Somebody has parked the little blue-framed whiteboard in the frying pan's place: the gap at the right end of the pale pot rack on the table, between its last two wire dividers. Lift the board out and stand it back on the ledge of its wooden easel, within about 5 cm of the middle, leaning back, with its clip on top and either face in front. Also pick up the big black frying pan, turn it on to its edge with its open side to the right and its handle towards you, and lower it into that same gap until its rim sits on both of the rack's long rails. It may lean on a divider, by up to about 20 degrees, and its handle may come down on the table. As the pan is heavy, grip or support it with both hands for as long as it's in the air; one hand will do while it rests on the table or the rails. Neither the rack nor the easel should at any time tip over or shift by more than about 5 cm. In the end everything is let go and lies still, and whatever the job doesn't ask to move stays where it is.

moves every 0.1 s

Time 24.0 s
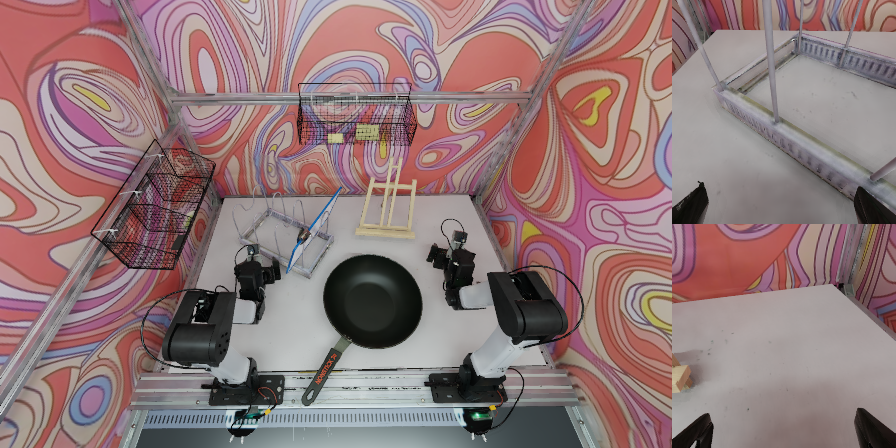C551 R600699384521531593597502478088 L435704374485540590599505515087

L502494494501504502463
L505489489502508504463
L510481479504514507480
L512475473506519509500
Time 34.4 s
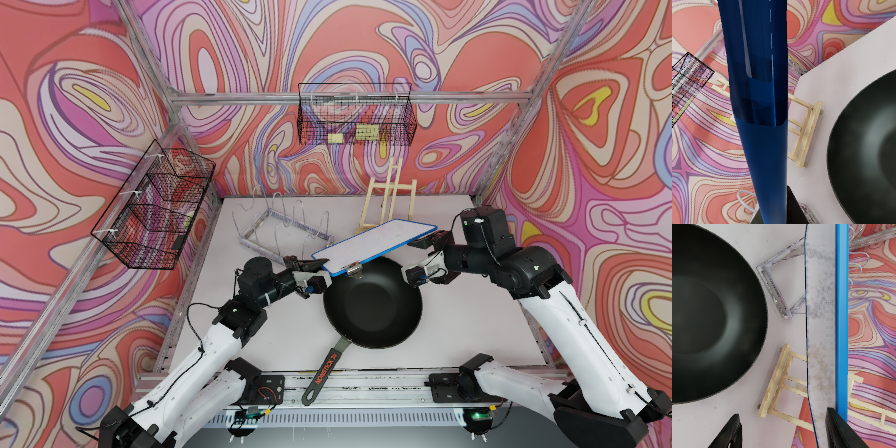C551 R547639337443566549471428563051 L496651340581515557528575441005

R495490498503497503500 L503496495501503499496
R495491498503497503500 L503496495501503499496
R496491498503497503500 L503496495501503499496
R496491498503498503500 L503496495501503499496
R496491499503498503500 L503496495501503499496
R496491499503498503500 L502496496
R496492500503498502500 L502497496
R496492500503498502500 L502497496
R496492500503498502500 L502497496
R496492500503498502500 L502497496
R496492500503498502500 L502497496
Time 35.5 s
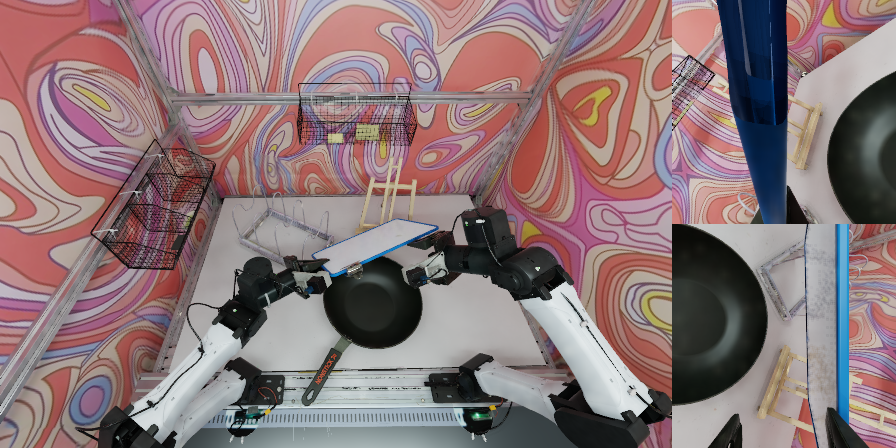C551 R547639336442565548471428563051 L496650339581514557528576441005

R496492500503498502500 L502498497
R497493501503499502500 L502498497
R497494501502499502500 L502499498
R497495502 L502500498
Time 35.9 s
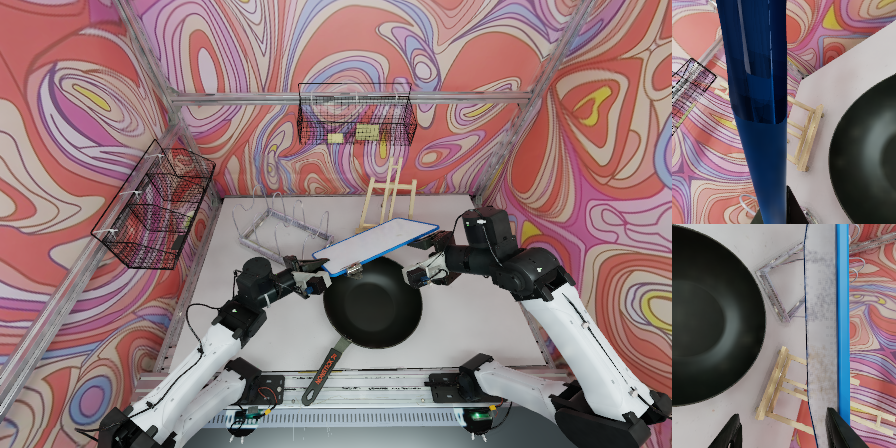C551 R546638336441565548471427562051 L496650339582513556528576442005

R497495502 L502501498
R498496502 L502501498
R498497502 L502501498
R498497502 L501502498
R498497503 L501502498
R498497502 L502502498
R498498503 L502502498
R498498503 L501502498
R498498503 L501502498
R501495500 L502502498
R505491498 L502502498
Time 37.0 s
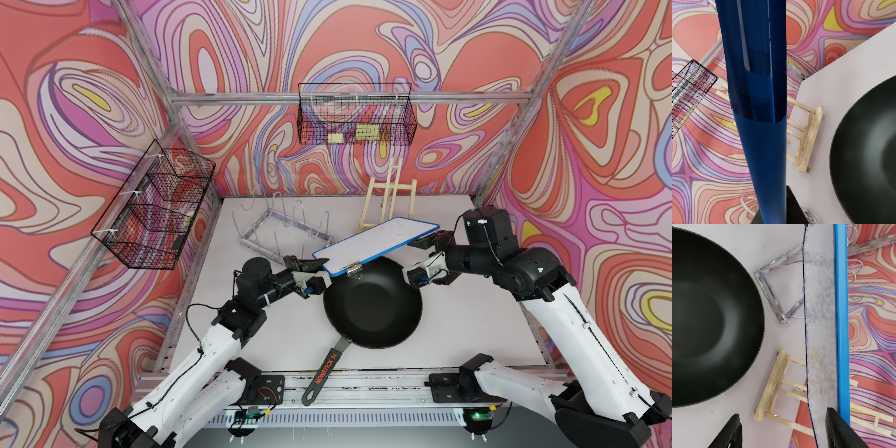C551 R546637336440564548471427562051 L496649339582513556528576442005

R506486496502499500500 L502502499
R507483494 L501503499
R503482499502498498500 L500506500498500502496
R499484504502498497500 L499509501497499503496
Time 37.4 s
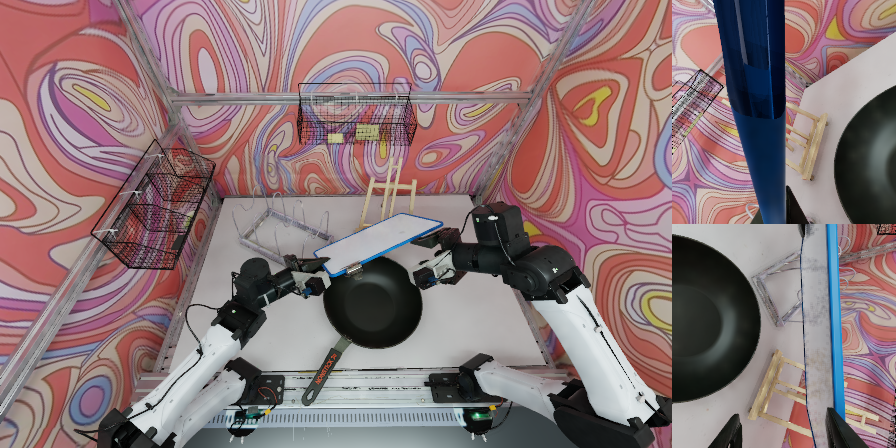C551 R547631333439563547469426559051 L497646338583508555529577444005

R497488507502499497500 L499512502496499504496
R497490507503499497500 L499514502495499504496
R498494507503500498500 L500515502495499505496
R498494506504500499500 L500515502495499505496
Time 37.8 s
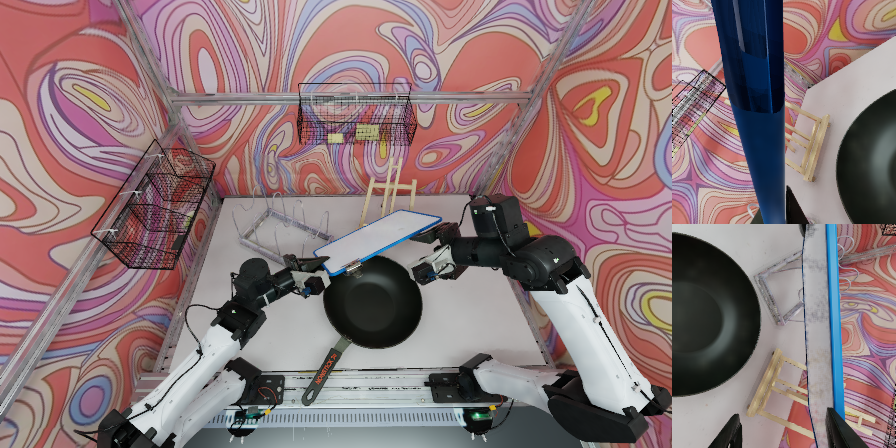C551 R546630334440566546466427560051 L496646338583508555531577444005

R498495506504500500500 L500515502496499505496
R498495506504500500500 L500515502496499505496
R498495506503500500500 L500515502496499505496
R498495506503500500500 L500515502496499505496
R498495506503500500500 L500515502496499505496
